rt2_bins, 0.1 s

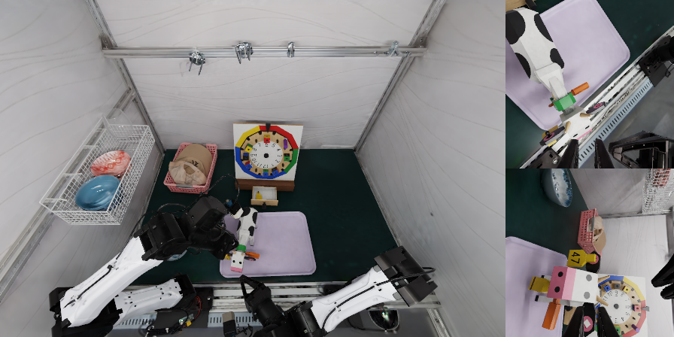R 16 88 191, 76 60 -24, 25 6 97, 14. L 102 117 271, 18 -53 -83, -60 -72 33, 12. Camera -121 64 881, 64 -1 -77, -2 -100 0

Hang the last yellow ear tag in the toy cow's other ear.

0 128 128 128 128 128 128 214 140 117 119 132 141 153 218
